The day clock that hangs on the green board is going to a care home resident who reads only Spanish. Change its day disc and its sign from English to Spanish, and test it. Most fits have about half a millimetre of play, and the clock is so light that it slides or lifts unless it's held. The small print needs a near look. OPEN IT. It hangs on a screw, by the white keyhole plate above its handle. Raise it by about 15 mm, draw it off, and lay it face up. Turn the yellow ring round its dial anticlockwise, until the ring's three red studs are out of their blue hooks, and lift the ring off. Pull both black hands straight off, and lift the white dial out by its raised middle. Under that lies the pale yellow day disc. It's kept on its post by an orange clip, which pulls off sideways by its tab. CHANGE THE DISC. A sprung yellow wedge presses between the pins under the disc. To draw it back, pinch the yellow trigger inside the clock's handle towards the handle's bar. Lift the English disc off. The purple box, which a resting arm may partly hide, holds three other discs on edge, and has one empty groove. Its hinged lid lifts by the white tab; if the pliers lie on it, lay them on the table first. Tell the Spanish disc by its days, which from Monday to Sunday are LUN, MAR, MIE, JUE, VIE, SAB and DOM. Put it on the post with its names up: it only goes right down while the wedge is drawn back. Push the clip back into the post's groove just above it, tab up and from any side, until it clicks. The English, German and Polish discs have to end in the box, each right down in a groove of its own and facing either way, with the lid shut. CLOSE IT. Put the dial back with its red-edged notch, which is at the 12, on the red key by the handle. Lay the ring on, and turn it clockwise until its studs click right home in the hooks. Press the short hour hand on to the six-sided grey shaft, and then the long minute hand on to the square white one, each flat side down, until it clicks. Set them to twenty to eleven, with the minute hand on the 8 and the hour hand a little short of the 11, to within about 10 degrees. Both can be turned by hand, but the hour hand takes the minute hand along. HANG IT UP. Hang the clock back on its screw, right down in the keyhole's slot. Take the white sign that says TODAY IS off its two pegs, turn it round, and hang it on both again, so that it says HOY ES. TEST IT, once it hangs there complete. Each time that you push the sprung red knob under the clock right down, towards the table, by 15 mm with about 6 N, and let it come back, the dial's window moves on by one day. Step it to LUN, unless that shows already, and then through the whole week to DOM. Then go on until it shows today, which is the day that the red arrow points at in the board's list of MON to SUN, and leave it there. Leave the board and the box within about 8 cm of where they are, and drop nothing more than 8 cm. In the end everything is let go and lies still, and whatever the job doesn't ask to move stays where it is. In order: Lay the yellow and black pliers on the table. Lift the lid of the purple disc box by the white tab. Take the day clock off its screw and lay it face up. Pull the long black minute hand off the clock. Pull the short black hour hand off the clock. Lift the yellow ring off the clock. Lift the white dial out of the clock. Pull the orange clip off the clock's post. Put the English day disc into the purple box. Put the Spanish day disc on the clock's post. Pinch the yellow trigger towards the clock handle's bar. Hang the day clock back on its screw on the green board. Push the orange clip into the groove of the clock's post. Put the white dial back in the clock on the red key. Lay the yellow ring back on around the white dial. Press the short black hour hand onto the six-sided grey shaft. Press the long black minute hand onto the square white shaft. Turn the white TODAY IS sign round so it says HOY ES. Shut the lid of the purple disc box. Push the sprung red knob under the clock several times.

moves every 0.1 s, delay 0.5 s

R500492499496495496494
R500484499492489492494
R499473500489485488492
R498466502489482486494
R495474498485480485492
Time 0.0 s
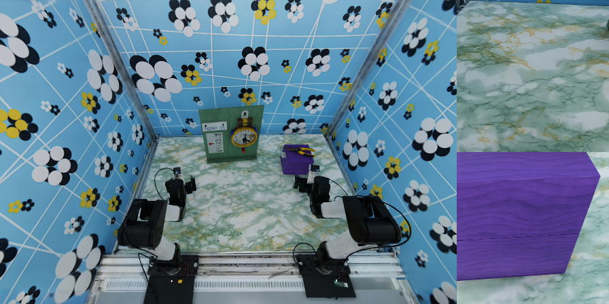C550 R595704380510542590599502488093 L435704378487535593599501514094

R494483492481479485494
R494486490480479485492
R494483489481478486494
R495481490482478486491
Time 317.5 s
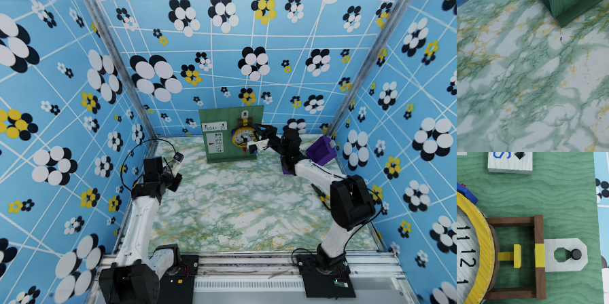C550 R525649405434499575503400501041 L439672363515568572588525459036

R472502493498513500510 L502494502511509505508
R472502493498513500505 L502495503511510505505
R470503494497517500509 L503495504513512506509
R476503500497522500509 L505493506515515507509
R485501504498521500505 L505495505513513506505
R477504506497522500508 L506492506515515506508
R474511510495524499508 L507490507516516507508
R481513513495522499505 L506493505514514506505
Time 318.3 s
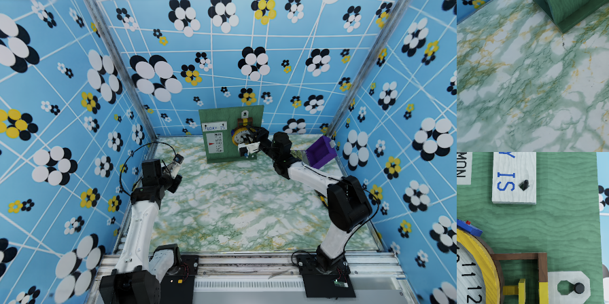C550 R515650402439500579502400502052 L439671363516563576585531457046

R477515512495522498507 L508492505515515507509
R477514514495524498506 L508490505517516508509
R481511515496521498500 L507492504514514507505
R478514512495520498507 L507491504515514507508
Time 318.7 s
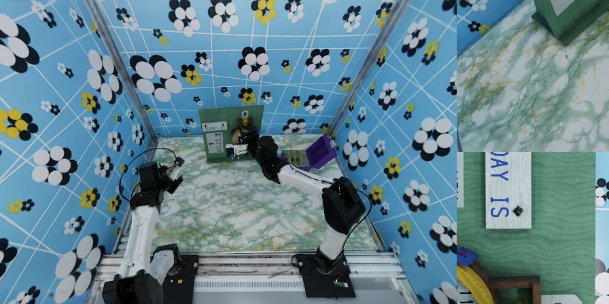C550 R505648400453501588503400503064 L439669364521555581578541452057

R479516511494520497507 L508490504515514507508
R478515512495519497500 L507492503514513507505
R486517507495515497500 L507493502511511506500
R497519503495510496500 L507492502513512507505
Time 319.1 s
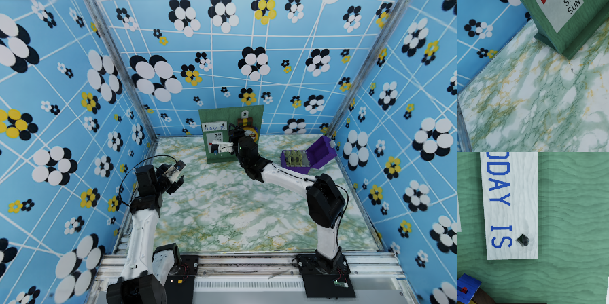C550 R494649403469504595503400505073 L439668364527546585570551450068

R503517503496507496500 L507493502516514509505
R503513503498505497500 L507493502519516512500
R501510503499503498500 L508491502521517513500
R499509503 L509489502522517515500
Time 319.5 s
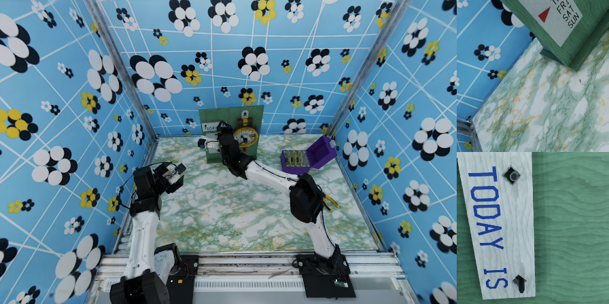C550 R486649407483505598505400506079 L440666365532539586562560450075

R498508503 L509490502522516515500
R498506502 L509491502522516516500
R499503501 L508491501522515517500
L508491501522515517500
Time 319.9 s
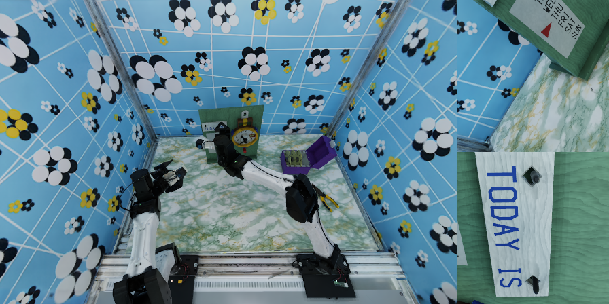C550 R485651407490508599503400509079 L441665366538531587552571452080

L508491500522514517500
L508493500521514517500
L507494499521514517500
L507494498521514517500
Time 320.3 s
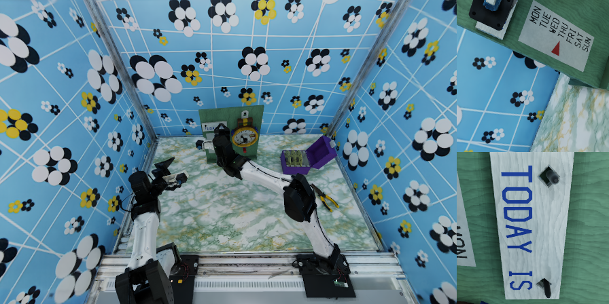C550 R485654408492509599502400509079 L442662367547518586534587463080

L507495498521514517500
L507498497515510512500
L505501496509507508500
L503502496505504504500
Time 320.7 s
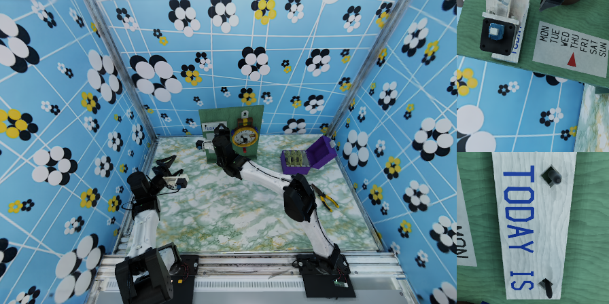C550 R485654408492509599502400510079 L443659368554510584518596477080

L502506497501503502500
L501508498
L500510499
L500509499
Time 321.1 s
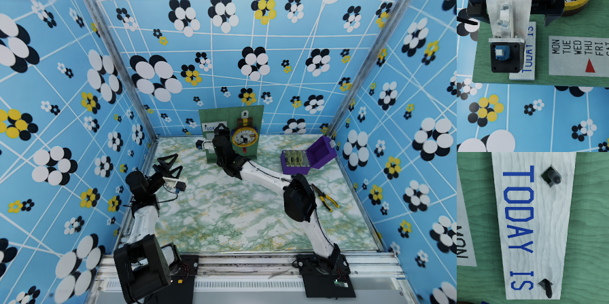C550 R485654408492509599502400510079 L445656369563503578501600496080

L500507499
L500503500
hold
hold
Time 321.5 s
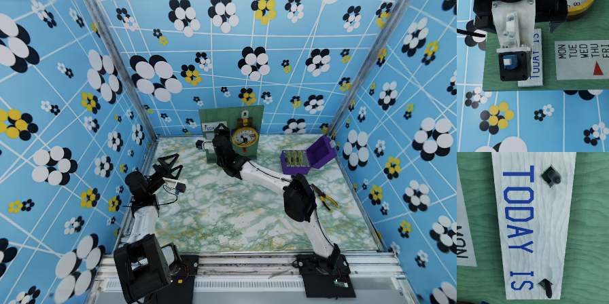C550 R485654408492509599502400510079 L445655368565501576497600501080

hold
hold
R498500507500500500493
R497500513500499500492
